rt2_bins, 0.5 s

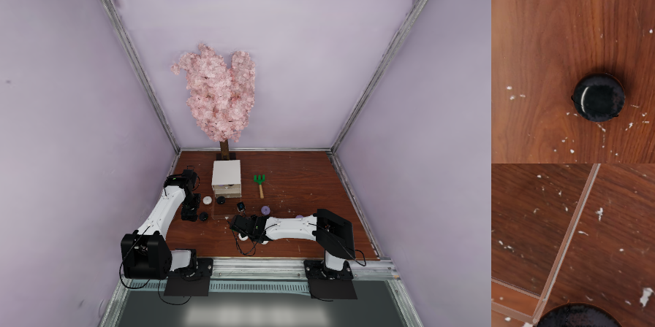R 188 57 56, 54 19 -82, 41 -91 7, 48. L 205 301 131, 0 0 -100, 100 6 0, 70. Camera -116 50 876, 64 2 -77, 1 -100 -1

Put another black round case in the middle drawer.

0 135 137 178 110 138 156 146 126 129 125 128 128 128 49
